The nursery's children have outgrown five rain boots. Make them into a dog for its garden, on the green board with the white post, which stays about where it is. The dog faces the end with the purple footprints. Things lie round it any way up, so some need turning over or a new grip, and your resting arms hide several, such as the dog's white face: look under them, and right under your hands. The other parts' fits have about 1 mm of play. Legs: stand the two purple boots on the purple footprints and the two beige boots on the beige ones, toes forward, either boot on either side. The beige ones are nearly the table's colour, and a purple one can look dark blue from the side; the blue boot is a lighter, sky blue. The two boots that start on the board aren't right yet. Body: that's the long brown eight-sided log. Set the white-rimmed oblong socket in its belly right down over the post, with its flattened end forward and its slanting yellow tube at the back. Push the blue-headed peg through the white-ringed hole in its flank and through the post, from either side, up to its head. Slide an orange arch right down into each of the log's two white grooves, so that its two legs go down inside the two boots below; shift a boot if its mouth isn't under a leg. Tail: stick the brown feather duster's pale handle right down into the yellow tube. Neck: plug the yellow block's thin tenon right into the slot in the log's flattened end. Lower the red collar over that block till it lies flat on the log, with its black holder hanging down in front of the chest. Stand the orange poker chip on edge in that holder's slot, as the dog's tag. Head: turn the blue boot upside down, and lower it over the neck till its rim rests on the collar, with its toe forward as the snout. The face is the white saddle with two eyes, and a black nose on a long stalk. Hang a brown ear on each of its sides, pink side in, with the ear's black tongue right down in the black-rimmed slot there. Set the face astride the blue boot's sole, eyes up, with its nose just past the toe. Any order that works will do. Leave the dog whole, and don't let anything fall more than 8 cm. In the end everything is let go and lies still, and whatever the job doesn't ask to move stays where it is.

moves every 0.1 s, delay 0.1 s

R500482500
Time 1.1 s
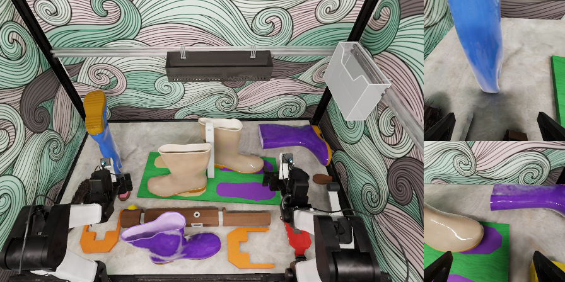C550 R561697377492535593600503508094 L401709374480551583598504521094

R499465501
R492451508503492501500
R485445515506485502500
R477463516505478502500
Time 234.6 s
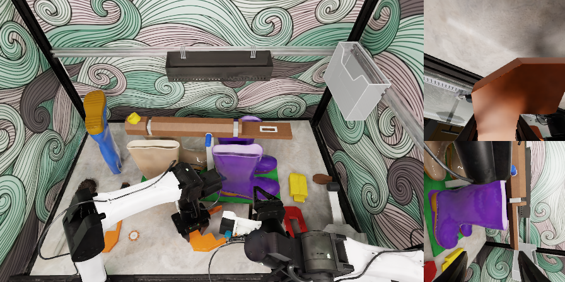C550 R526650320477528593509405531058 L485694308507595469588509547040

R487537478498495497495 L493502493495498503490
R488537478498495497495 L493502493495498503490
R489536478498494497500 L493502493495498503490
R489534479499495497495 L494502495496498502490
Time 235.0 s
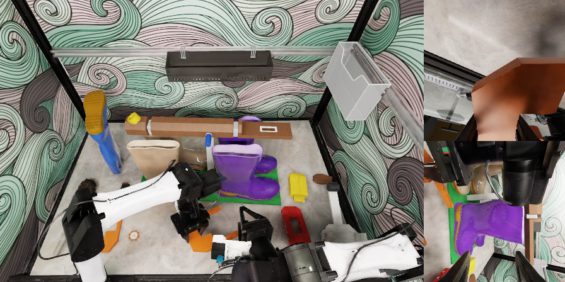C550 R518661311465534588504407537053 L484694307506594467587511548040

R488534479499495498495 L496501497
R487535478498494497500
R486536480498495498500
R483536480498495498500
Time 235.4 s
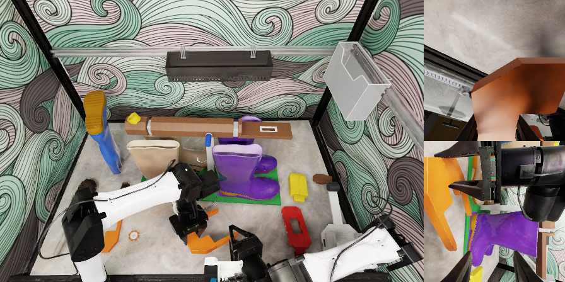C550 R511670303458537583497408539048 L483695306505593464586514549040

R482536481498495499500
R478536484499496499492
R477535488499497500492
R481528493
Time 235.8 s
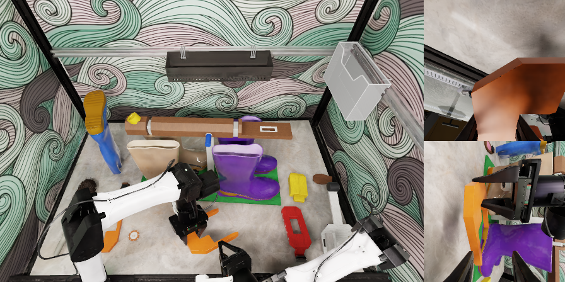C550 R504680296453539579495409541043 L483694306506593464586513549040

R481522498502498500500
R482517502503499499500
R483516504504499498500
R489513506504500497500
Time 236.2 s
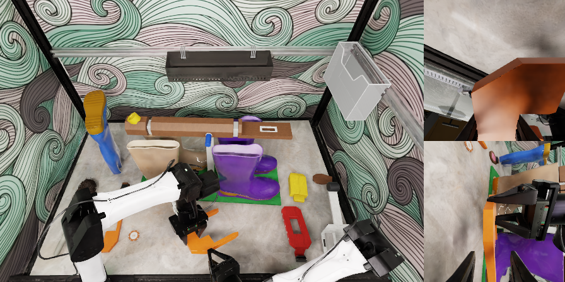C550 R497686294449538577496409542041 L483694306506593464586513549040

R492511507504500497495
R494509508504500497495
R495510509504501496500
R496511509504501495500
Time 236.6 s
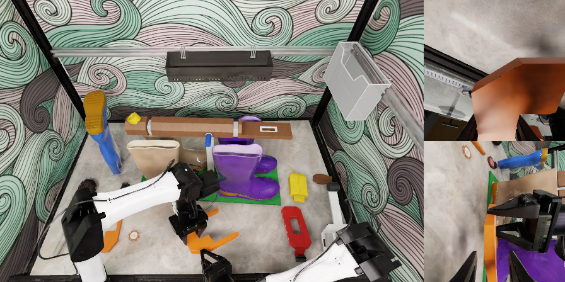C550 R492686294448535578499409541037 L483694306506593464586514549040

R497511508504501495500
R498511508504501495500
R499511508504501495500
R501511508504501495500
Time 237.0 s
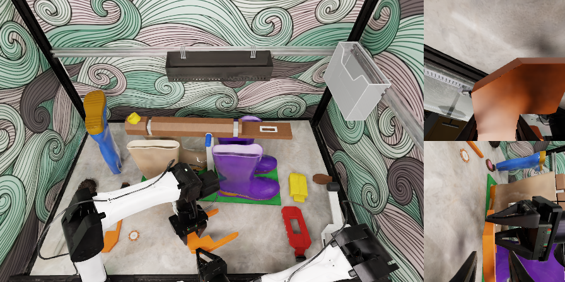C550 R489687295447534578499408539037 L483694306506593464586514549040

R504511507503501495500
R506511507503501494500
R507511507503501494500
R508512507502502494500
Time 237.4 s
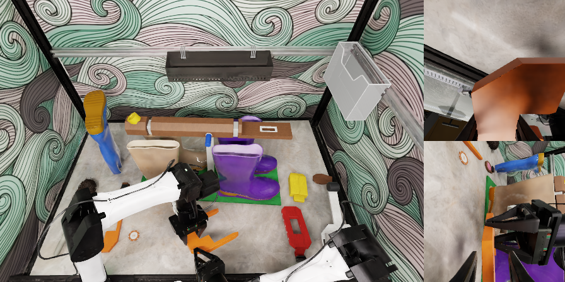C550 R487686295447533578500408538037 L483694306506593464586514549040

R508512506502502494500
R507510505502501495500
R506507504502501496500
R504504503501501497500
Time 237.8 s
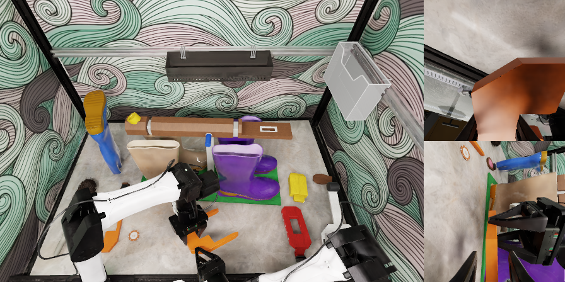C550 R489689296448533579497407537037 L483694306506593464586514549040

hold
hold
hold
R499498500
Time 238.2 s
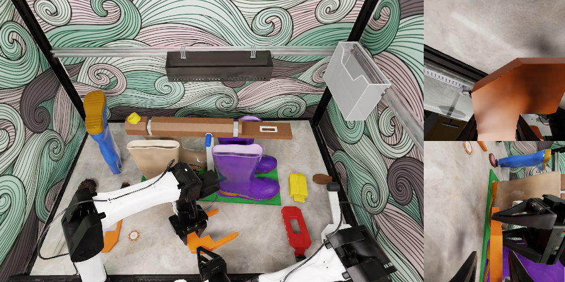C550 R490690297450534579494407536037 L483694306506593464586514549040

R499497500
R499497499
R498497499
R498497499
